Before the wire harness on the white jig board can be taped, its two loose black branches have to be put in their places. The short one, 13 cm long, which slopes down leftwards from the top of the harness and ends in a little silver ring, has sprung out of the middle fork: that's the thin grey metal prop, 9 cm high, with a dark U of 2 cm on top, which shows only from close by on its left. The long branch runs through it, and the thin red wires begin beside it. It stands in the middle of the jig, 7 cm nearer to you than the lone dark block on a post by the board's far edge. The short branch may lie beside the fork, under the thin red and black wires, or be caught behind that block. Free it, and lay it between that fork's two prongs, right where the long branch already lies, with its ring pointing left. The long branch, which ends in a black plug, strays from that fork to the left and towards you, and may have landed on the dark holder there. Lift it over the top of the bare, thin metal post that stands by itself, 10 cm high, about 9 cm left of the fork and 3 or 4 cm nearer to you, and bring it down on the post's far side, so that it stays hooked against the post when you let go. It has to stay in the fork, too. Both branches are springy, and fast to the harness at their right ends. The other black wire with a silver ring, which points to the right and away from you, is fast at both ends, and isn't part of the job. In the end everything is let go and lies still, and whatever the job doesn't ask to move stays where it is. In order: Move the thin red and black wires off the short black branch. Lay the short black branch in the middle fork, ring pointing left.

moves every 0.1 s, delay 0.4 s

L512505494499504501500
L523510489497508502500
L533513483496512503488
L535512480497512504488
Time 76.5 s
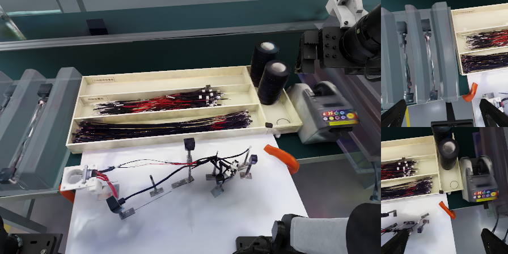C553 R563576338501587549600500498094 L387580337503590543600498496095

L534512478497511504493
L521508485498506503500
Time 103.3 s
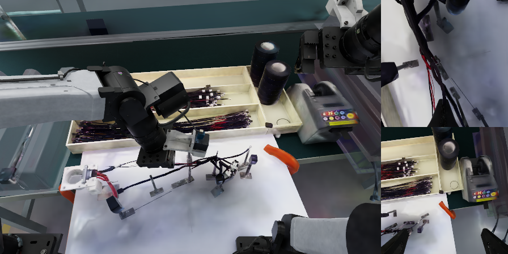C553 R563576338501587549600500498094 L489629311529595492490495401003

L498500503502496500499
L497500502502497500499
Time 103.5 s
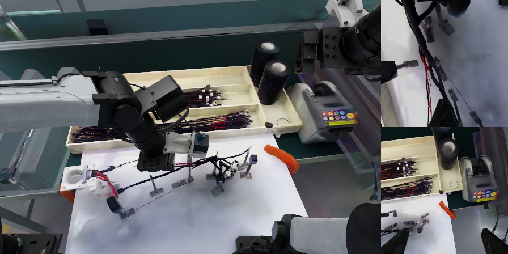C553 R563576338501587549600500498094 L489629310530595495494497400003

L498499502502498500499
L499499502
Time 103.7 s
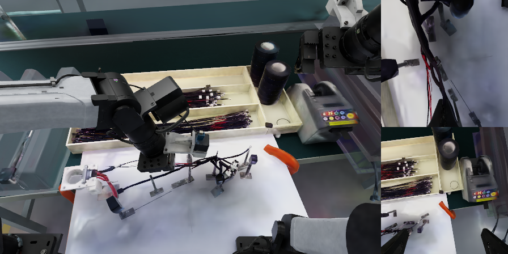C553 R563576338501587549600500498094 L489629310530595496497497400003

hold
hold
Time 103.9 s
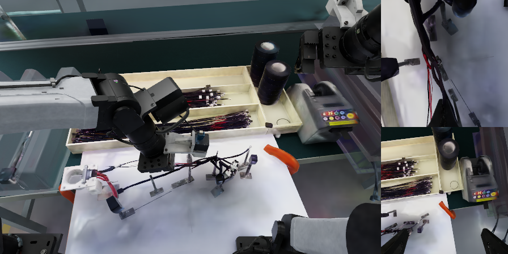C553 R563576338501587549600500498094 L489629310530595497498498400003

hold
hold
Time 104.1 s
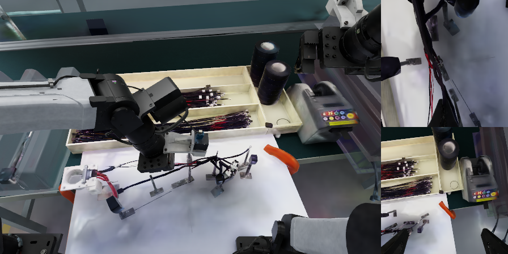C553 R563576338501587549600500498094 L489629311530595499499499400003

hold
L500503500500498502499
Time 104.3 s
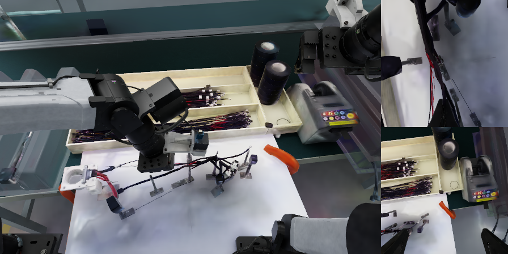C553 R563576338501587549600500498094 L489629311530595499500500400003

L500506501500497503499
L500511501499496505499
L500514502499495505499
L501516502499495506499
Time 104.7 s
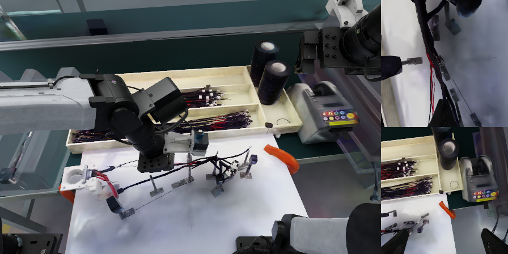C553 R563576338501587549600500498094 L489629311530595500500500400003

L501516502499497505499
L501517502499498504499
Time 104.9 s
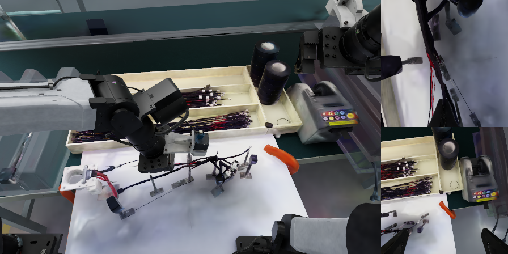C553 R563576338501587549600500498094 L489629311530596501501500400003

L502517502499499503499
L502519502499499503499
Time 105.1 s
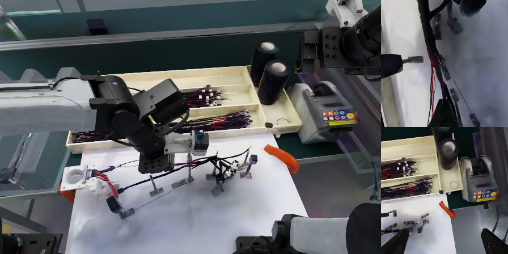C553 R563576338501587549600500498094 L489630311529596502503501400003

L501522502498499504499
L501521501498499504499
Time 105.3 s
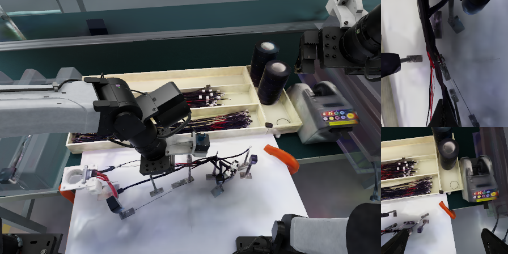C553 R563576338501587549600500498094 L489631311527596502504501400003

L501518501498499503499
L500516501498500503499
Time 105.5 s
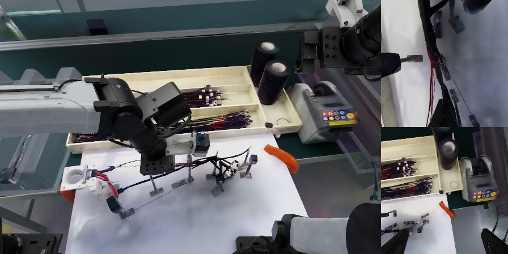C553 R563576338501587549600500498094 L489631311527596502505501400003

L500515501498500503499
L500515501498500503499
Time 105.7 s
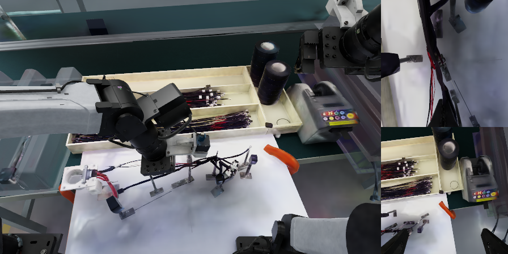C553 R563576338501587549600500498094 L489632311527596502505501400003

L500515500498500503499
L500513500
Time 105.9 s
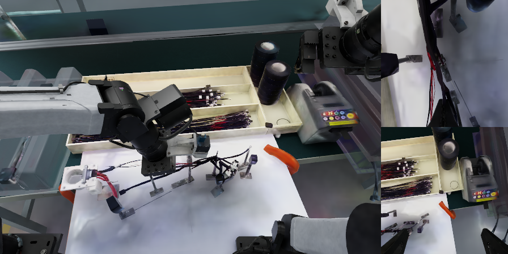C553 R563576338501587549600500498094 L489633311527596502505501400003

L500508500
L500503500
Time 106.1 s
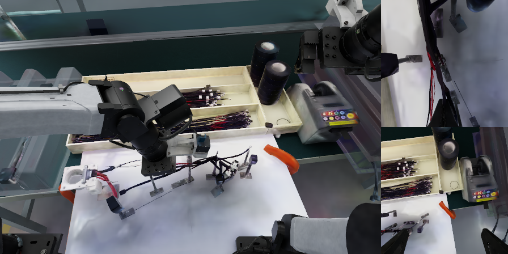C553 R563576338501587549600500498094 L489633311526596502505501400003

L499502499
L499502499
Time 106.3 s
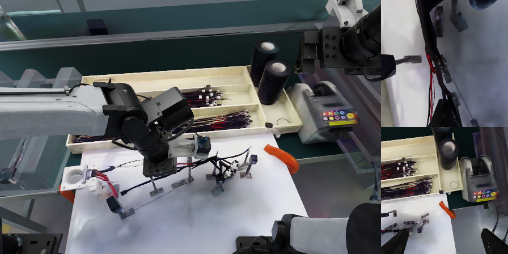C553 R563576338501587549600500498094 L489635312525597501505500400003

hold
hold
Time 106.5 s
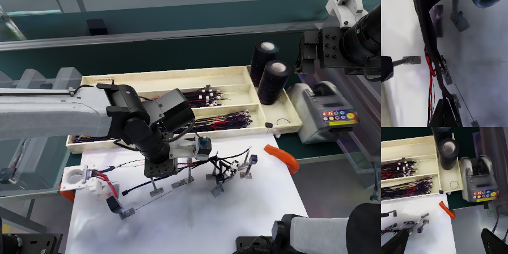C553 R563576338501587549600500498094 L489636312525597501505500400003

hold
hold
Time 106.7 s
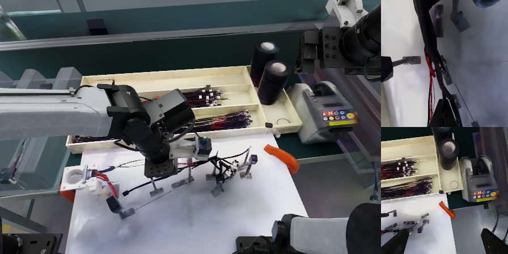C553 R563576338501587549600500498094 L489636312525597501505500400003

hold
hold
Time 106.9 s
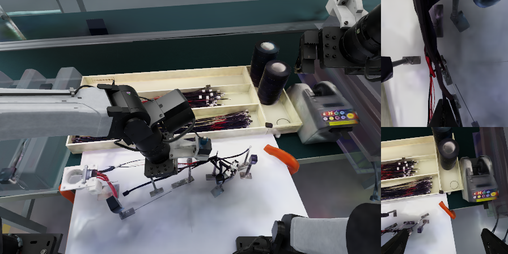C553 R563576338501587549600500498094 L489636312525597501505500400003

L499500499500500500514
L499500499500500500513
